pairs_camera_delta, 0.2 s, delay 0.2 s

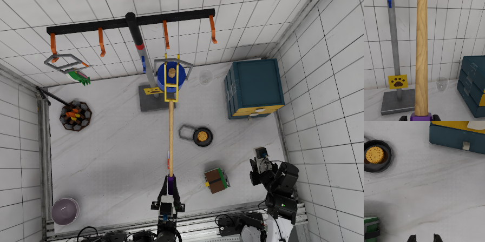R 286 159 960, -21 -44 87, 95 -30 7, 17. L -35 187 766, 8 -97 22, 100 7 -4, 20. Camera 1164, 0 -19 -98

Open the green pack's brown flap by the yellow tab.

R: position x=+0 y=+0 z=+0 grip=+1 | L: position x=+3 y=-16 z=+4 rotation rx=+0.0 ry=-0.9 rz=-1.7 grip=-11
